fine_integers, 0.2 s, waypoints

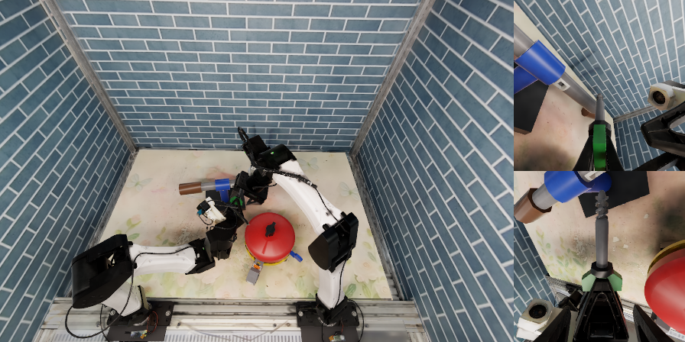R 303 -17 238, -1 49 -87, -17 -86 -49, 58. L 308 3 201, 98 -19 -10, -1 -49 87, 9. Camera -108 -59 899, 63 -1 -78, 0 -100 2
30337,-1665,23833,-26168,2248,757,5802,30806,258,20091,16977,7993,13766,868

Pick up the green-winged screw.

30594,-1900,24167,-26106,2412,652,5784,30806,258,20091,16980,7989,13769,0
